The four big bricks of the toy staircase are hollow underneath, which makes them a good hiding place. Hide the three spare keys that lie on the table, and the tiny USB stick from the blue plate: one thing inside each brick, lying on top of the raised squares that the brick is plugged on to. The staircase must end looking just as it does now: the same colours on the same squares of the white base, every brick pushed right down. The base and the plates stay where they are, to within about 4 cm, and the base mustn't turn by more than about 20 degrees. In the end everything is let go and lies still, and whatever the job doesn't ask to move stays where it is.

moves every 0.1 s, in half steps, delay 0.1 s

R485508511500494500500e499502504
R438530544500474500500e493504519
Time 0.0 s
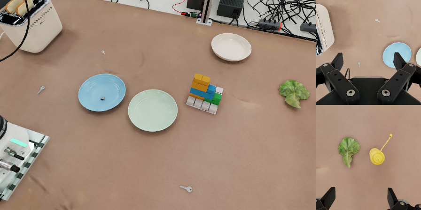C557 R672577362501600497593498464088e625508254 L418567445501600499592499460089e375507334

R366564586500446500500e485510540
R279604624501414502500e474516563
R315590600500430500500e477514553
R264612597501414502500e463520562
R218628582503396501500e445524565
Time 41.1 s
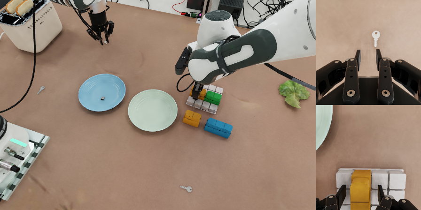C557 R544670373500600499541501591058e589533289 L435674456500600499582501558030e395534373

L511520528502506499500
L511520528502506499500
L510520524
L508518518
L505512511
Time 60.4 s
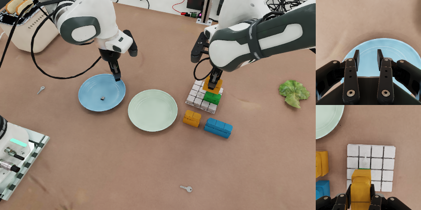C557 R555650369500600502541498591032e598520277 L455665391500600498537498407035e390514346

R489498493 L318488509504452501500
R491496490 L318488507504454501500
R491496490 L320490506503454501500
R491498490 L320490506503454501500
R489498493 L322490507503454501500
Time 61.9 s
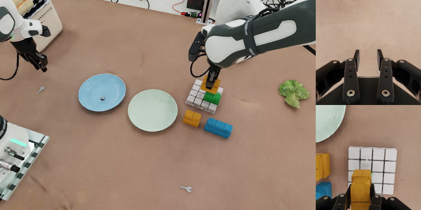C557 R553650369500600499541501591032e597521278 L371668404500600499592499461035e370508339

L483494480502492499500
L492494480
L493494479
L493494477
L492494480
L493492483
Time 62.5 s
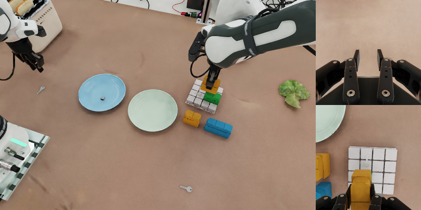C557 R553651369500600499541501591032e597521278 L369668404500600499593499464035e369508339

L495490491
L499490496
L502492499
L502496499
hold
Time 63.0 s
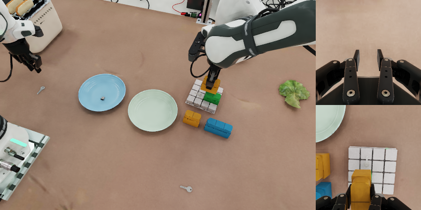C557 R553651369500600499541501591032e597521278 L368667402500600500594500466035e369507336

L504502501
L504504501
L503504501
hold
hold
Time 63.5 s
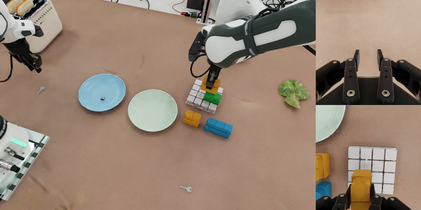C557 R553651369500600499541501591032e597521278 L368667402500600500594500466035e369507336

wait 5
L499502504
L499502504
R480500510502502499490 L499502504
R462498520 L499502504
R442500529502504499490
R430502532500506500490
R431516528497508499490 L500504500
R440526523497508497490 L500504500
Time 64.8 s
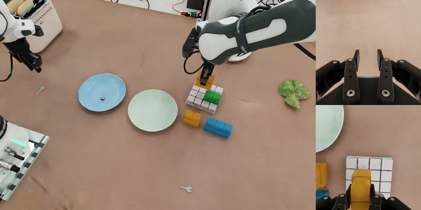C557 R547650373498600502541499591032e594524281 L368667402500600500594499466035e369507336

R460542513495508497490
R476552505495506497490
R487542500497506497490
R492536496497506499490
R493530498500506500490
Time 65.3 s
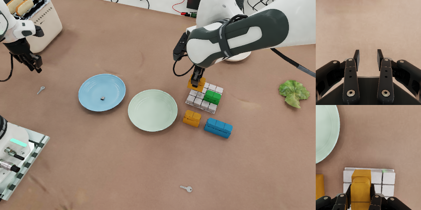C557 R541657376499600500541500591032e590530286 L368667402501600499594499466035e369507336

R493526498500506500490
R493520498500506500490
R498516494500506500490
R502514493500506500490
R504510492500506500490
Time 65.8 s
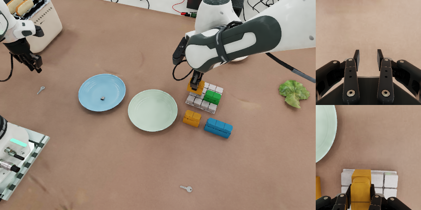C557 R542661376500600499541501591032e589532287 L368667402501600499594499466035e369507336

R508510491500506500490
R511512488500506500490
R513512488502506499490
R510510486
R508506487
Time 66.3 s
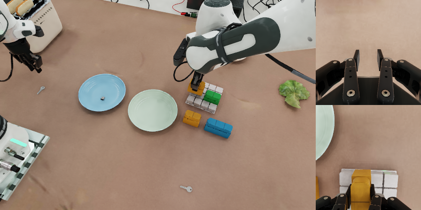C557 R542663376500600500542501591032e589532288 L368667402501600499594499466035e369507336

R507504487
R507502487
R507500487
R507500487
R505500488
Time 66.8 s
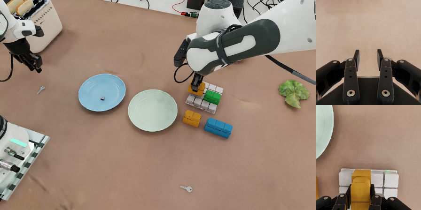C557 R543664376499600500542500591032e589532288 L368667402501600499594499466035e369507336

R505496490
R504494492
R503490495
R503490495
R501492497
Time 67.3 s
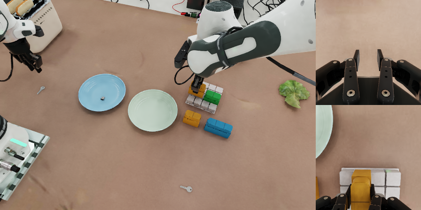C557 R543664375499600500544500590032e590532288 L368667402501600499594499466035e369507336

R501496497
hold
hold
hold
hold
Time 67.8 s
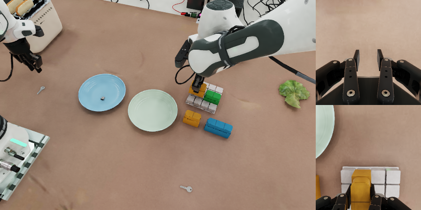C557 R544663374500600500544500590032e590531287 L368667402501600499594499466035e369507336

R500504500
R500506500
R502506499
R502508499
R502506499
R501506502
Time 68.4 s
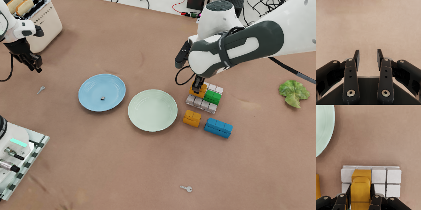C557 R544664374500600500544500590032e590531287 L368667402501600499594499466035e369507336

R501508504
R499512504
R500516506
R498520507
R498526507
R498530507
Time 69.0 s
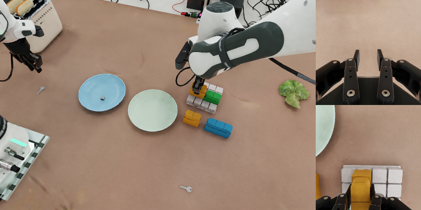C557 R544665373500600500544500590032e590531287 L368667402501600499594499466035e369507336

R499532509
R497534509
R497534509
R497534509
R497534511
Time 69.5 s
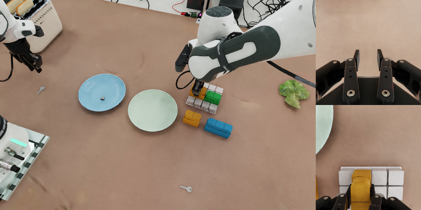C557 R544668373500600500544500590032e589532288 L368667402501600499594499466035e369507336

R495534512
R495532512
R495526512
R496520514
R496518514
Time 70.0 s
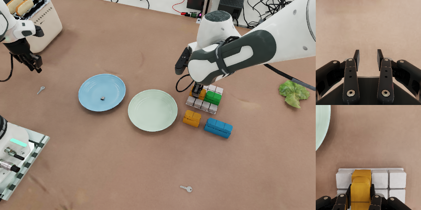C557 R544670373500600500544500590032e589533289 L368667402501600499594499466035e369507336

R496518514
R496518514
R496518514
R496518514
R495518512
R498510507
R500502500
R500502500500500500526
R500502500500500500526
R500502500500500500526
R500502500500500500518
R500500500500500500505
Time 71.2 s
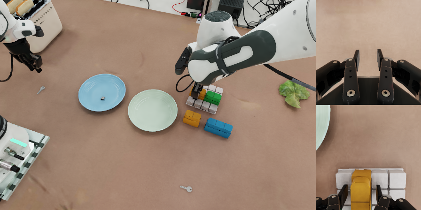C557 R544671373500600500544500590055e589533289 L368667402501600499594499466035e369507336

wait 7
R500480500
R500460500
R509430495
R518402490
R552410471497498499500
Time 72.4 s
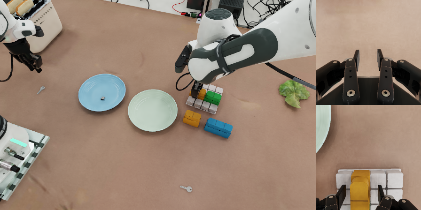C557 R544667374499600501544499590058e590532288 L368667402501600499594499466035e369507336

R586430452496496499500
R602456443496494499500
R601474441496492499500
R570482457497492499500
R541484470498494501500
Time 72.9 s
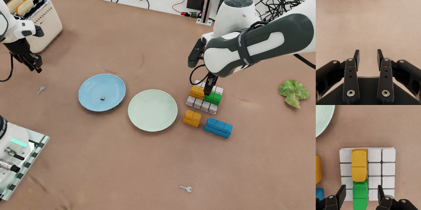C557 R555659369500600500544500590058e596524282 L368667402501600499594499466035e369507336

R519486481
R511486488
R510488491
R510488491
R510488491
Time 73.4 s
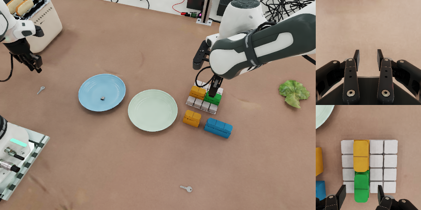C557 R558658367500600500543500590058e597522280 L368667402501600499594499466035e369507336

R508490493
R505492494
R501496497
hold
R496504501
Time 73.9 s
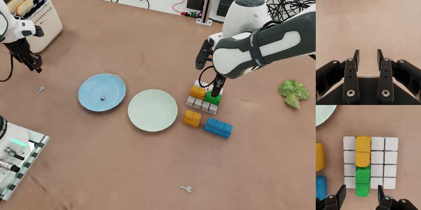C557 R560656366500600500541500591058e598521278 L368667402501600499594499466035e369507336

R496504501
R496504501
R496504501
R496504501
R497504503
R497504503
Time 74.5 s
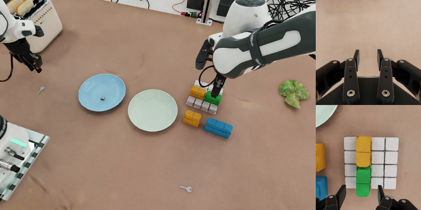C557 R559656366500600500541500591058e598521278 L368667402501600499594499466035e369507336

R497504503
R497504503
R499504503
R499504503
R497504503
R497502503
R497502503
R497500505
R497498505
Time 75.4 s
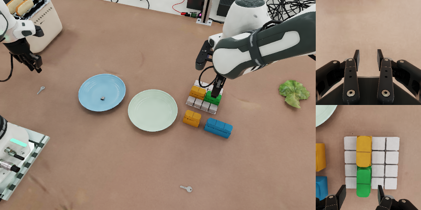C557 R559657366500600499541501591058e598521279 L368667402501600499594499466035e369507336

R495520506
R494538508
R496540508
R496544508
R494540508
R496534508
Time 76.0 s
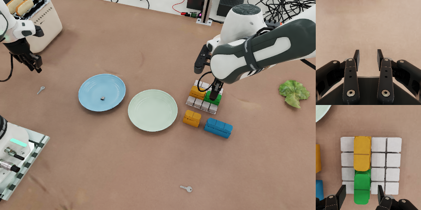C557 R559663366500600500541501591058e597524282 L368667402501600499594499466035e369507336

R495528506
R495522506
R497518503
R498516501
R499516498
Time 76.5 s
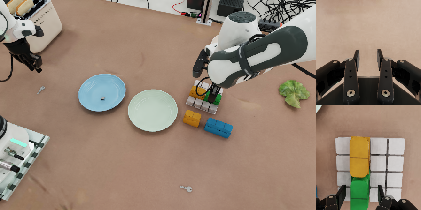C557 R559668367500600500541501591058e595526284 L368667402501600499594499466035e369507336

R499516496
R499512498
R499508498
hold
hold
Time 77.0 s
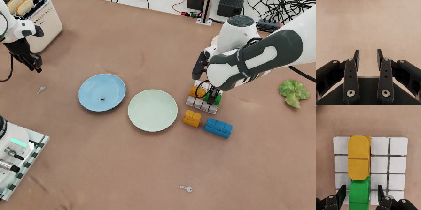C557 R559671367500600500541501591058e595527285 L368667402501600499594499466035e369507336

hold
hold
R499498498500498500460
R499498498500498500460
R499498498500500500460
R499498498500500500460
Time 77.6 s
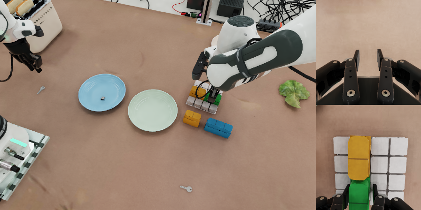C557 R559671367500600500541501591037e595527285 L368667402501600499594499466035e369507336

R499498498500500500468
R499498498500500500468
R499498498500500500468
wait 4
R501486496
R504476492
R504462492
R504452492
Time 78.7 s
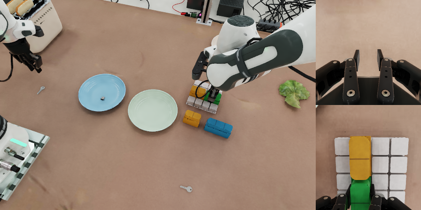C557 R558670367499600500541500591033e595527285 L368667402501600499594499466035e369507336

R507442489
R508436485
R509428482
R511424482
R539444469
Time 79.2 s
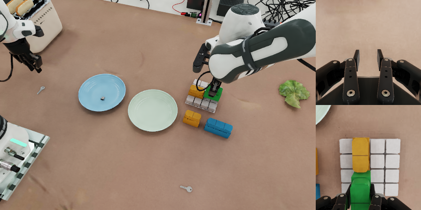C557 R558661368499600501541499591033e597524281 L368667402501600499594499466035e369507336

R566466456
R581486450
R596502445
R599508448499498498490
R601512448
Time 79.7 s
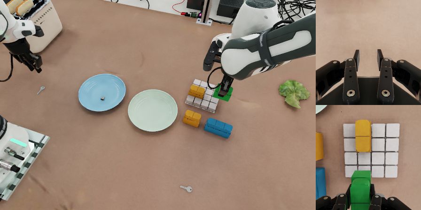C557 R567657364500600499541501591033e601519277 L368667402501600499594499466035e369507336

R575506458
R561520462
R549528470
R544536474
R535530479
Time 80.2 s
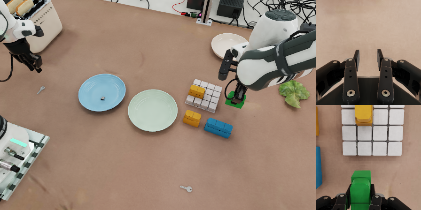C557 R579662358500600500540500592033e604517275 L368667402501600499594499466035e369507336

R525532486
R517534493
R512536498
R510534499
R511532501
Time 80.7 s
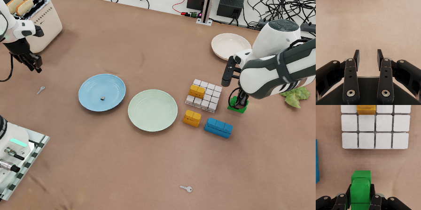C557 R581666356500600500540500592033e605518276 L368667402501600499594499466035e369507336

R511530501
R509522501
R509522501
R509524503
R509520503
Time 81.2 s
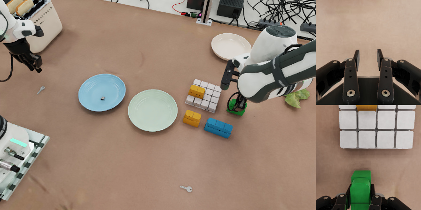C557 R581670356500600500540500592033e604519278 L368667402501600499594499466035e369507336

R509518503
R508512504
R508510504
R508508504
R508508504
R508508504
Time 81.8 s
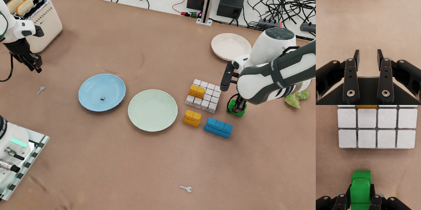C557 R582672356500600500540500592033e603520279 L368667402501600499594499466035e369507336

R505506503
R503504503
hold
hold
R501502502500500500526
R501502502500500500526
